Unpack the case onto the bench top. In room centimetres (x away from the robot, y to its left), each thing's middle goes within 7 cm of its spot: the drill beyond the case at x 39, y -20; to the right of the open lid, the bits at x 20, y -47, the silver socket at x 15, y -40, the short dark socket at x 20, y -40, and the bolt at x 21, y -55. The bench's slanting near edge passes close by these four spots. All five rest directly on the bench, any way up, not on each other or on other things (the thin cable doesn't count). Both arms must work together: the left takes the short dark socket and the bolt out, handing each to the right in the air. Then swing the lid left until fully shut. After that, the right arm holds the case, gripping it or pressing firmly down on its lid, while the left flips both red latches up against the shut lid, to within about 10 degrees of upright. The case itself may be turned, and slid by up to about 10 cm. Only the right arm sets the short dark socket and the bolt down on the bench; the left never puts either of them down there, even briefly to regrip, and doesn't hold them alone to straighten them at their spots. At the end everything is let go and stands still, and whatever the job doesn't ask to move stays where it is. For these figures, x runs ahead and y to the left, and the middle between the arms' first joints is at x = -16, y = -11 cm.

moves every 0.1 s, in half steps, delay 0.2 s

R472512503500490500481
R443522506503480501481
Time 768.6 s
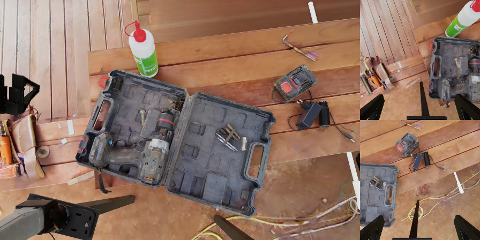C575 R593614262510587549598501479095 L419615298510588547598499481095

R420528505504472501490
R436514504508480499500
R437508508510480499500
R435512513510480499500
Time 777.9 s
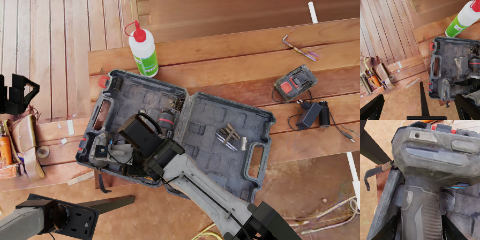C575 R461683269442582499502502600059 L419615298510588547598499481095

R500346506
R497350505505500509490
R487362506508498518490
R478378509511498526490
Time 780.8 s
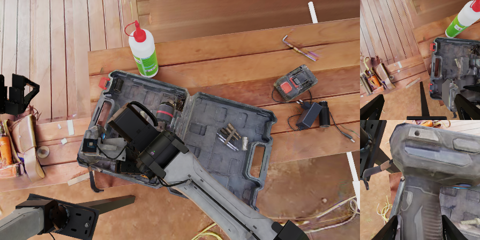C575 R461665270443582500503501600059 L419615298510588547598499481095

R523498520502512499490
R547498539502522499490
R564500555500532500490
R585498565500540500490
R593488566501544497490
R585472560504544501490
R576460559509542501490
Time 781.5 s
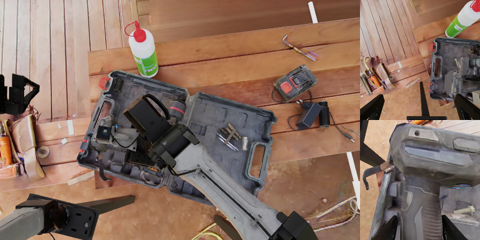C575 R471670279445584506517504598059 L419615298510588547598499481095

R572456558510542505490
R571460556509540503490
R579468560507542502490
R584476563506546498490
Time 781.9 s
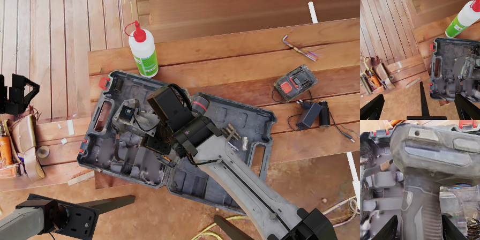C575 R480668288447583517535503594059 L419615298510588547598499481095

R584478563506544498490
R584476563506546498490
R580476564508546497490
R576474563508544497490
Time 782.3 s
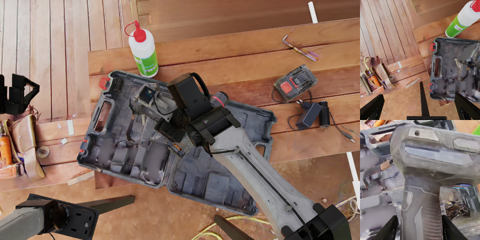C575 R491668298451583526552503585059 L419615298510588547598499481095

R575474568508544497490
R574474577508546499490
R571472582510546499490
R571478588509546497490
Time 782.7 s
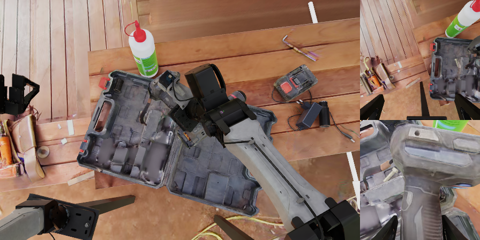C575 R501668306457584534567504574059 L419615298510588547598499481095

R571492588507548496490
R569504582502546493490
R573510579500548494490
R577508580499548492490
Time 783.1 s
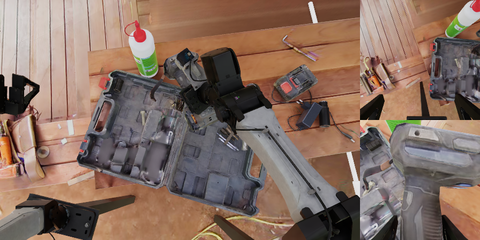C575 R509664319463581545579503561059 L419615298510588547598499481095

R576504578501548491490
R579498579501550491490
R581496581501550491490
R579498575501550491490
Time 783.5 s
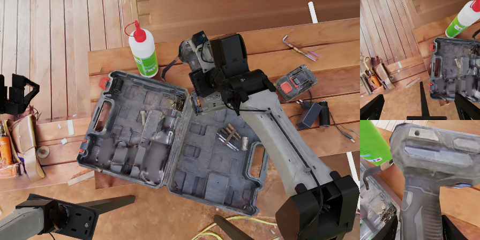C575 R516665331471582550589503546059 L419615298510588547598499481095

R582512570501548491490
R585528565501548489490
R576534551499542490490
R565552537498534488490
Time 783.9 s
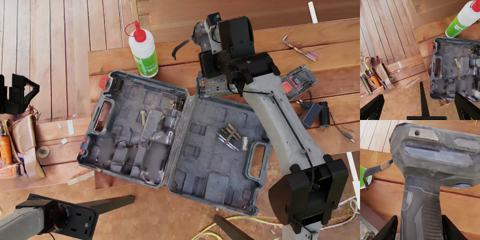C575 R524666343480581554595504530059 L419615298510588547598499481095

R554558524498524488490
R544554519503518489490
R539544521505514490490
R537536522510514491490
